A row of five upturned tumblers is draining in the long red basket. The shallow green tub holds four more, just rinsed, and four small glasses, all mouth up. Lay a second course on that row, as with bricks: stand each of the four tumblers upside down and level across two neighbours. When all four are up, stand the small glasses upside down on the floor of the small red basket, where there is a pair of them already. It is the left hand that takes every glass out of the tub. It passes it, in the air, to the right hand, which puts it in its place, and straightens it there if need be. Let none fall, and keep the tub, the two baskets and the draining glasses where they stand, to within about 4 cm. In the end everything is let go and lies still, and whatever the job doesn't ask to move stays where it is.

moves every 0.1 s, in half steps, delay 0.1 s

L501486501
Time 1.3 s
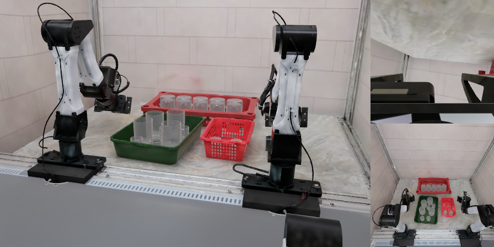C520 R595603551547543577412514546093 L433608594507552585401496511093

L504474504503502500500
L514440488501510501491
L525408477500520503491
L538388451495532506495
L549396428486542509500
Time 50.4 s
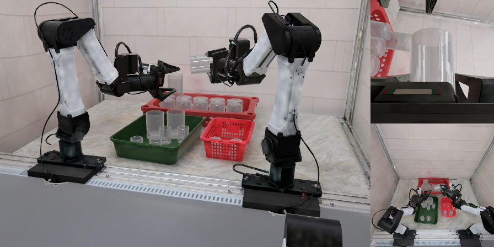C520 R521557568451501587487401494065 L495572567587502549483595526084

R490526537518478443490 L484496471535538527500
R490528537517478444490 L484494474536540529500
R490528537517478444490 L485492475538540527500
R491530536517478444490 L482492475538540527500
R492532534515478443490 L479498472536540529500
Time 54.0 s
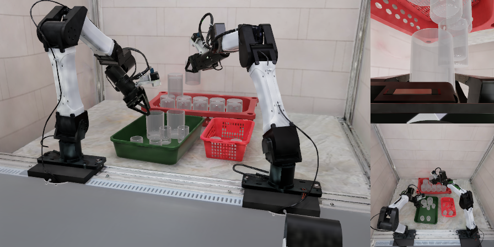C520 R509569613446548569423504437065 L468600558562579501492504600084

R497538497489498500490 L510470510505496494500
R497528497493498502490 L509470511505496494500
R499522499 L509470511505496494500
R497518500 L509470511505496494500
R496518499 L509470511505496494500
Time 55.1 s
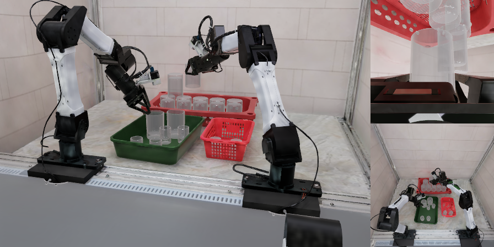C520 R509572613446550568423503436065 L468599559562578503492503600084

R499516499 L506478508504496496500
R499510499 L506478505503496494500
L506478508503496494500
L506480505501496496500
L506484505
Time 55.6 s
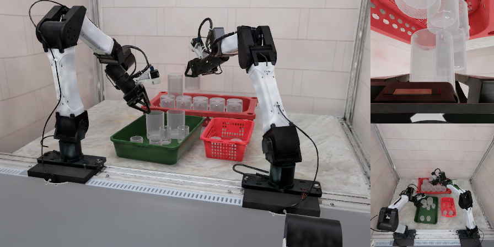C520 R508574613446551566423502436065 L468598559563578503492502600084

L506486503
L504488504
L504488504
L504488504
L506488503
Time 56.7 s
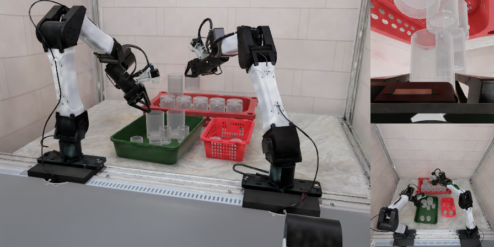C520 R508574613445551566423501436065 L469597560563578504491503600084

L503492500
L503494500
L503494500
L503494500
L503494500
L503494500
L503494500
L503494500
L503496500
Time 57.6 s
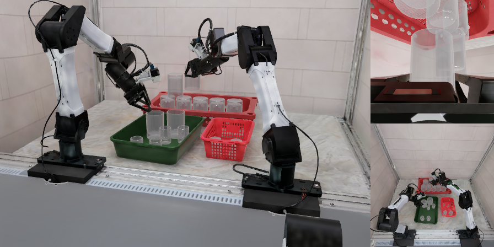C520 R508574613445551566423501436065 L469596560563577505490502599084

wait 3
R500498500 L501506499
R501496499501502499490 L501514496499500501500
R500510500 L507530496
R501522501500506500490 L511548494496498504500
R502538504 L514566494495498506500
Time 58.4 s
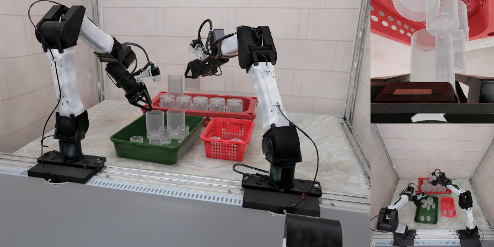C520 R508576613445552566423501436065 L470596560564576506490501600084

R500548506499506499490 L515580495495498506500
R499544507 L514584500496498507500
R497540509 L513582501499496507500
R497534509 L509564505499496507500
R496528507 L503552506500496506500
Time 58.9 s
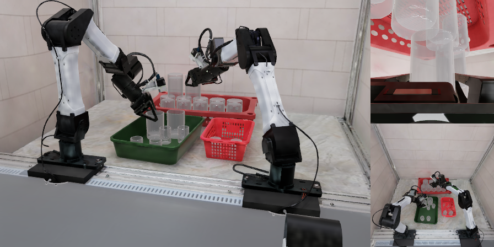C520 R509584612446552566422500437065 L475606559565576503491503600084

R499530504 L496538504500496506500
R499530501 L493534499499496507500
R497518500497500497490 L491528497499498507500
R497506497497500497490 L491522497497500506500
R499508499497500497518 L490522496497500506473
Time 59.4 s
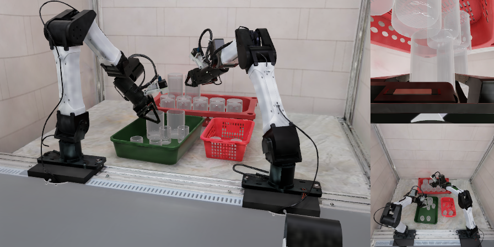C520 R508584613446550568422501437065 L476607561566575506491500600084

R497508497497500497518 L490522496497500506473
R497508497497500497513 L491522495497500506486
R498512496 L491524495496500507492
R500514494494500497500 L491524495496500507492
R498516493493500496500 L490524496496498507492
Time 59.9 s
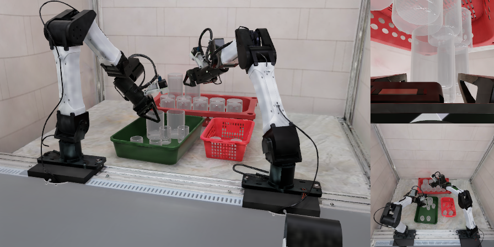C520 R508583614446548569422502437081 L476607561566575506491500600065

R501522490491500495500 L499504501501500501490
R504528484489500495500 L504486507507502496490
R518504470493498499500 L500458506508502494490
R531478452497498500500 L497432503508502494490
R539430441504498507500 L496392496508504494490
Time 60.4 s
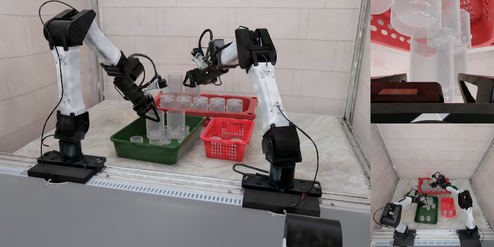C520 R508585612445549567423501436081 L476606561566575506491500600065

R544372445517500514500 L494368492507504493490
R536340465525502521500 L497362486498500490490
R523342475522504523500 L497368480487498488490
R515400473505508530500 L509392484473494480490
R514458461487510534500 L520410491465490473490
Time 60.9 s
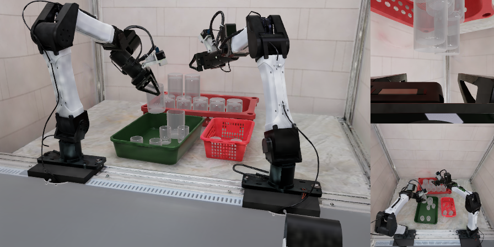C520 R514561604440534573423501436081 L477579561570570510490496599065

R521496454474512539500 L525452488458488469490
R524506454473516543500 L528484488452486466490
R528498455476518546512 L532488492452486463490
R528486455479520549512 L534484499456484459490
R531476458482524551506 L540472505461486457490
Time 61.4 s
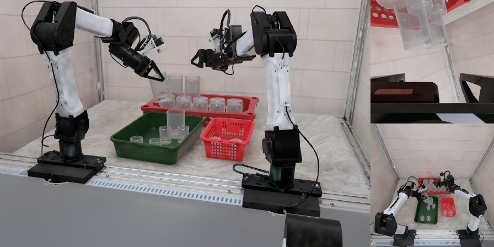C520 R517561595438528573422475443090 L481571559581559502483521596065

R534474461483526553500 L541462506466486454490
R534478461483526553500 L543456507469486454490
R534480464480526553500 L543454507472486454490
R533484462480526553500 L543448510475484454490
R533484462480524553500 L543442513476482453490
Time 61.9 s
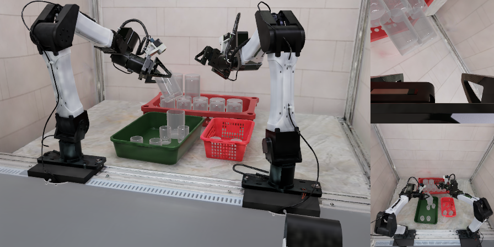C520 R520560586439517577429445456092 L488570559591541501477549584065

R531486461480524553500 L542446523477478454490
R527486460480524553500 L540450530476474455490
R527488460480524553500 L539446531477472454490
R529492461480524553500 L538446533476470453490
R526498461477524553500 L535446533476470450490
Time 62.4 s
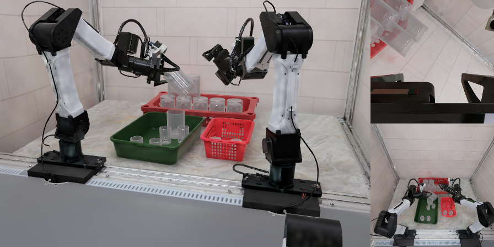C520 R525559577444508583447420472092 L495566560598521507480570568065

R524504460476524552500 L532442533476470450490
R527508460473524552500 L528436532476468447490
R530510462475526550500 L525430532477468445490
R530514462473526549500 L521432531479468444490
R530518462473526549500 L516434529477468443490
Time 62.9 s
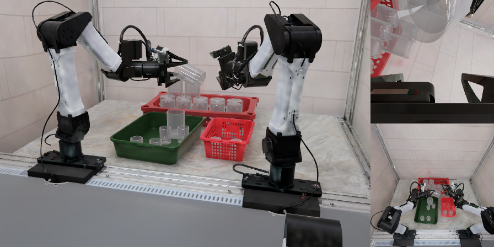C520 R528559568451503587470406486092 L503562561599503517489586550065

R529520467474524545500 L511432529477466443490
R529520469476524540500 L509426528477468443490
R524518481480520527500 L501428528484470450490
R518518490484516517500 L494434527490474455490
R513506498492510509500 L488454527496478469490
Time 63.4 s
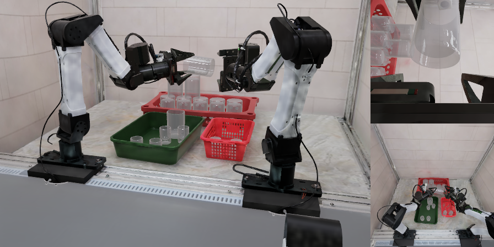C520 R531558561460500591497400498092 L510556562594484531506595530065

R509502503496508504500 L488470524499482480490
R507498501499506501500 L486478520502486486490
R507498501 L491486516501488490490
R506500503497506497500 L492494514501490493490
R506504503497506497500 L493500516501490496490
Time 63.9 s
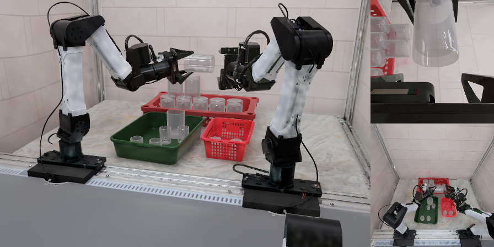C520 R531557561461498592501400498092 L510555564592482536509596526065

R506504503497506497500 L493506516500490497490
R506504503497506497500 L493508516499490499490
R507504501497506497500 L493510516500490500490
R506506503496506496500 L492510514500490500490
R504506501496504496500 L493504513503490497490
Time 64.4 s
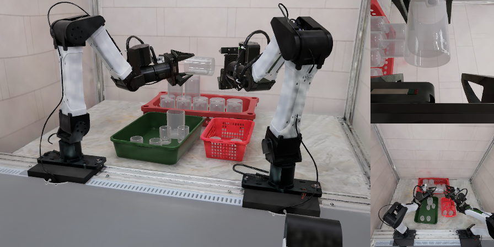C520 R532557561461497592502400498092 L510558564592486536506597523065

R504506501496504496500 L493500513504490496490
R504506501496504496500 L490496513505490494490
R504506501496504496500 L490494513505490494490
R504506501496504496500 L492492512505490494490
R504506501496504496500 L492492512505490494490
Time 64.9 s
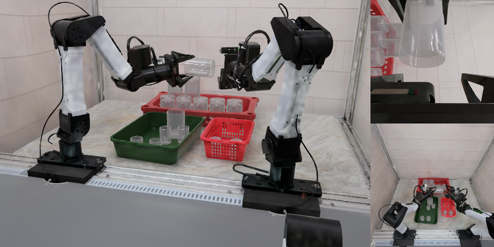C520 R532557561461497592502400498092 L510559565592487536505597522065

R503506503 L490492513505490494490
R501504501 L490490513507490493490
L490490513507490493490
L492490512507490493490
L490490510507490493490
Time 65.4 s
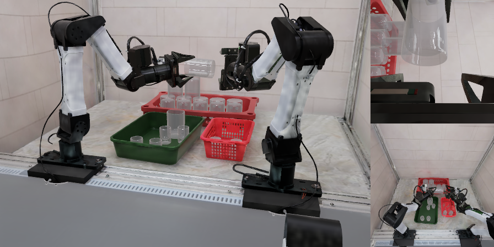C520 R532558561463500593501400500092 L510559565592488536505598522065

L490490513507490493490
R499496501 L490490513507490493490
R499496501 L490490510507490493490
L490490510507490493490
L490490513507490493490
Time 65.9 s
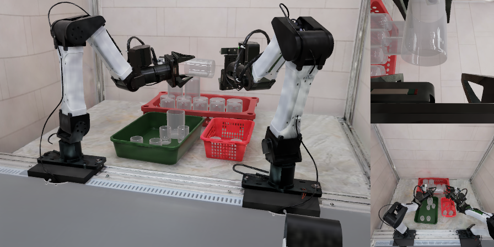C520 R532558561463500593500400500092 L510559565592488536505598522065

L490490510507490493490
R500506494497502503500 L489490512507490493490
R500512489496506504500 L490490513507490493490
R498520479493510507500 L492490512507490493490
R499530475489514509500 L490490510507490493490
R501538482486512509500 L489490512507490493490
R507538493487510507500 L490490513507490493490
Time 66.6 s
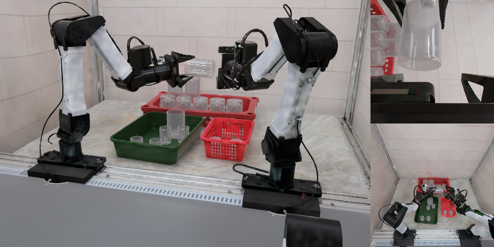C520 R530556558465498594502400499092 L510559565592488536505598522065

R495528506492508506500 L489490512507490493490
R478520515495504506500 L490490510507490493490
R460518520495502506500 L490490510507490493490
R460510522497502506500 L490490513507490493490
R465500519499504507500 L490490513507490493490
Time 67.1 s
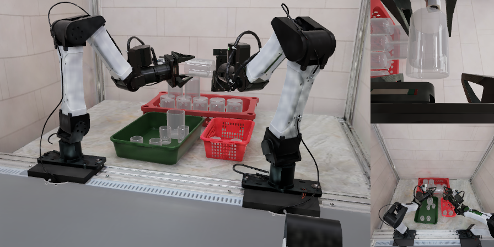C520 R525559559467501594502400502092 L510559565592488536505598522065

R481500515500504506500 L490490510507490493490
R485504513499504507500 L490490510507490493490
R488508513497504506500 L489490512507490493490
R483510512497502506500 L490490513507490493490
R483510512 L490490513507490493490
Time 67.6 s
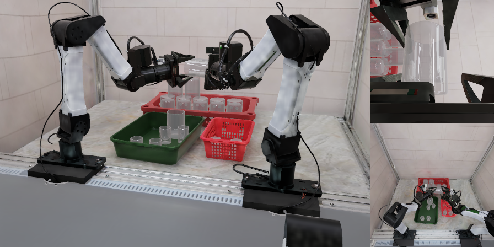C520 R520558561468500595503400502092 L510559565592488536505598521065

R488510510 L490490510507490493490
R490510510 L490490510507490493490
R492510509 L489490512507490493490
R495514506497500503500 L490490513507490493490
R499518501 L490488510507490493490
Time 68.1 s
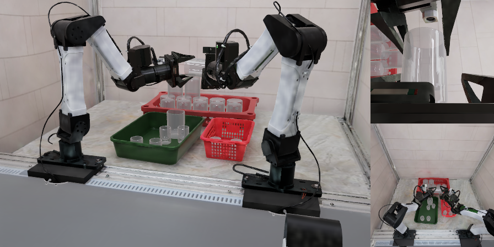C520 R518557562468500595503400501092 L510559565592488536505598521065

R499516501 L490490510507490493490
R499518501 L490490513507490493490
R499516501 L490490513507490493490
R500516503 L489490512507490493490
R500518503 L490490510507490493490
R500518503 L492490512507490493490
R499518501 L492490512507490493490
R500518503 L489490512507490493490
R500518503 L489490512507490493490
R499518501 L489490512507490493490
R499518501 L490490510507490493490
R499518501 L490490510507490493490
R500518503 L490488510507492493490
R500518503 L492484509507492493490
R499518501 L492484509507492493490
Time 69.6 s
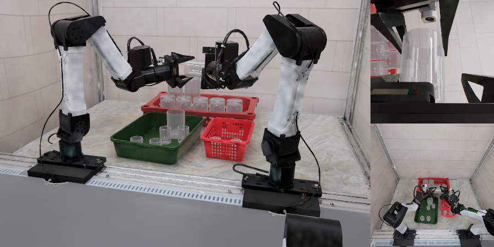C520 R518557562468500595503400501092 L510560565592488537504598521065

R499514501 L493484507507494493490
R497510500497498500500 L493484507507494493490
R499518501 L493484507507494493490
R499524504494496503500 L493484507507494493490
R499528504493496502500 L493484507507494493490
R499530504493496502500 L495484506508494491490
R499528504493496502500 L493484504507494493490
R500526503494496503500 L494486503507496493490
R499518501 L494488503507496496490
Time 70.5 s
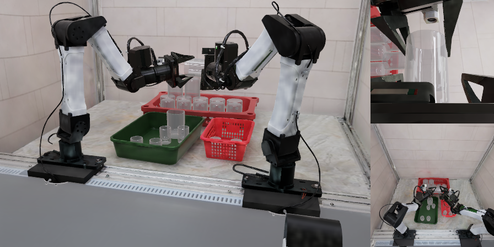C520 R517558562467501595504400502092 L510559566591487539505597522065

R501512501497500500500 L494488500507496496490
R501512501 L496490502506498497490
R501512501 L496490502504498496490
R503512503 L496490502504498496490
R506512503 L496490499504498496490
R506512503 L497490500504498496490
R506512503 L497490500504498496490
R506512503 L496490502504498496490
R506512503 L496490502504498496490
R503512503 L496490502504498496490
R500512500 L496490499504498496490
R500512500 L497490500504498496490
R500512500 L497492500504498496490
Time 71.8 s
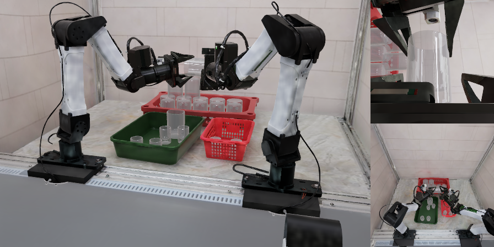C520 R517558562467501594504400502092 L510559566591486539505597523065

R500512500 L496494502
R500512500 L496494502
R500512500 L496496502
R500510500 L497496500
R500508500 L497496500
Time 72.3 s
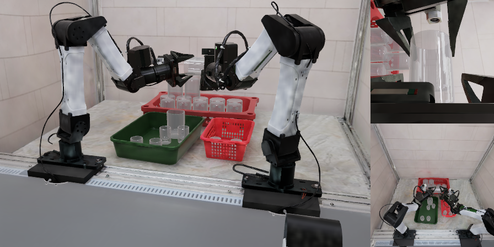C520 R517559562467501594504400503092 L510558566591485539506597523065

R500504500 L497496500
L497496500
L497496500
L497496500
L499496501
hold
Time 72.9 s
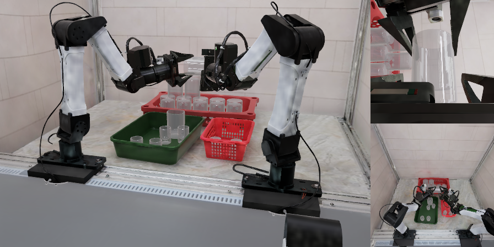C520 R517559562467502594503400503092 L510558566591484539507597524065

hold
hold
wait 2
R500502500500500500465
R501502501500500500465
R501502501500500500482
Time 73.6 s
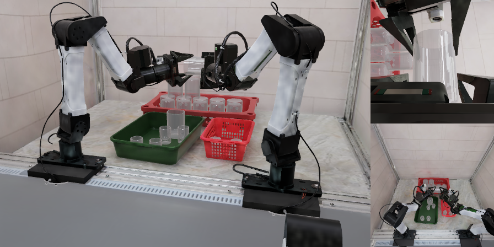C520 R517560562467502594504400503075 L509558566590484540507597524065

R500504500500500500493 L499496501
R500504500500500500493 L499496501
R500504500499500501493 L500496500
R500498500 L501500499
R500490500501500501490 L500506500499500501490
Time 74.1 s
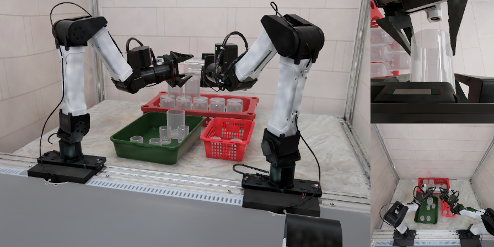C520 R517559562467501594504400503065 L510558566591484539506597524065

R500484500 L500512500
R500478500506500503490 L500516500496500504490
R499476499506500503490 L500518500
R499476499506500503490 L500516500
R499476499506500503490 L500516500
R499476499506500503490 L500516500
R499476499506500503490 L500516500
R499476499506500503490 L500516500
R500476500506500503490 L500516500
R500476500 L500516500
R500476500 L500516500
R500476500 L501516499
R501476501506500503490 L503514500
R501476501506500503490 L503514500
R500476500506500503490 L501514501
R499476499506500503490 L501514501
R499476499506500503490 L501514501
R500476500506500503490 L503514500
R500476500506500503490 L503514500
R500476500506500503490 L503512500
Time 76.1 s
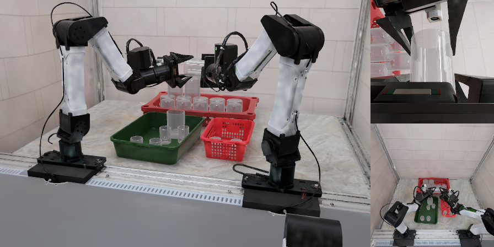C520 R517560562467502594504400503065 L510559566590485540506597523065

R500476500506500503490 L503512500
R500474500506500503490 L503512500
R500476500506500503490 L503512500
R500476500506500503490 L503512500
R500476500507500504490 L503512500
R500476500507500504490 L501512501
R501468496510500504490 L504526496492506512528
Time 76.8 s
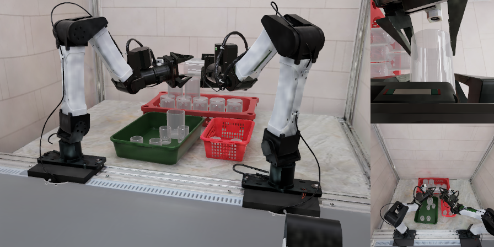C520 R517560562467502594504400504065 L510559566590485540506597523065

R503460494513502507490 L508540491485510519528
R514466488511500505490 L491540495484510517519
R525472485511500505490 L470526499486510512500
R536476482511500503490 L449514507490508507500
R545480482510500501490 L437514512490504507500
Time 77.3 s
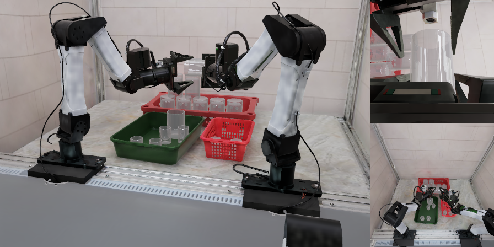C520 R518560561467503594503400505065 L508563566593491537502598520092

R534476499513496493490 L453518503496504516500
R520474516515492484490 L473520491501508523500
R509488528516484468490 L491518480509512534500
R507492534519478457490 L491522480515510542500
R505494538520474450490 L490530485517508549491
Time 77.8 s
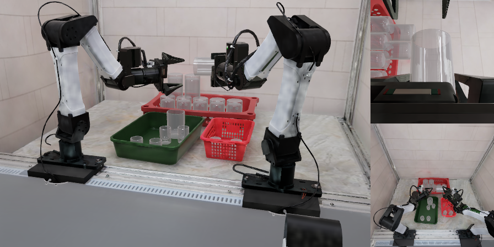C520 R525559562467502594498400502065 L500566568593499537493598520093

R504496537520472447490 L490534488518504553491
R500498535520470444490 L490542485519506556495
R498500534520470444490 L488548481517506558500
R500504533520470444490 L484550479516506559500
R501508534518470443490 L484548476516506559500
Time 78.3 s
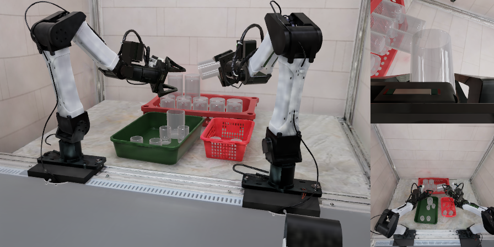C520 R530560571455508589467406492065 L498574565590525535463587533084

R504510534518470443490 L481546479519506559500
R504510534518468443490 L480544481519506559500
R505512532518468443490 L475546482519504559500
R505516532517470444490 L474544484519504559500
R507518531517470444490 L473546485519504559500
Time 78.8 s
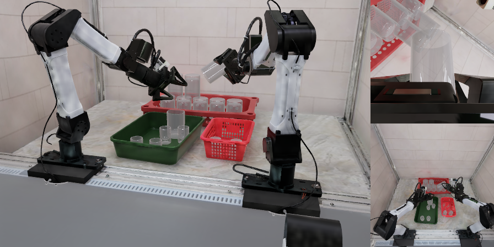C520 R533561578446518582441422478065 L496583562579551535438565545084

R507520531515470446490 L473548488517502560500
R509522531515470446490 L471548489517502560500
R511524532515470446490 L469550490517502560500
R512526531514470447490 L464548491519500562500
R512528531514470447490 L466544492519500562500
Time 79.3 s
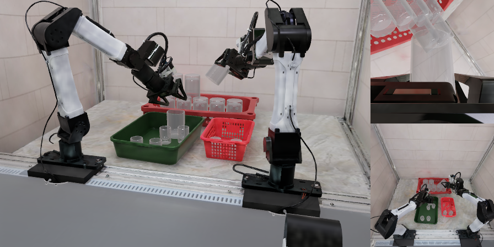C520 R536563585441530575424446463065 L493592558560570539424535554084

R511530532513474446490 L466538495519500559500
R509532534511476445490 L465536497520498557500
R487534543511476445490 L465526500517498546500
R469538553511476445490 L469516501512496536500
R455540559510478449490 L482492510509494517500
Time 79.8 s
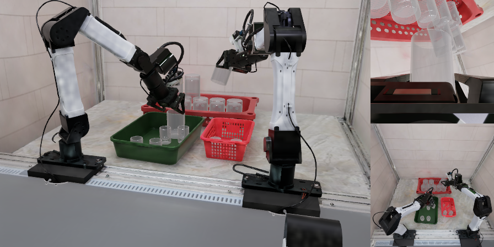C520 R538564594444543571417476449065 L490600556538580547420504559084

R445542555507480455490 L496474516509494503500
R459538535503484467490 L502472513507494498500
R468532531502488474490 L503474508506496497500
R477528530502492480490 L505474510505496494500
R474522536504494484490 L506472508505496494500
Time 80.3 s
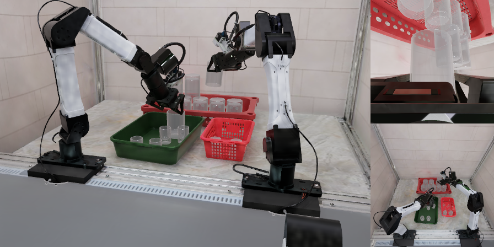C520 R530568602447552567420496440065 L489599558535579550419499558084

R471522531504494487490 L506472508504496493500
R471522525500494492490 L503474506504496496500
R477518522500494494490 L502476504503496497500
R484514517 L500476506
R489520509 L502476504
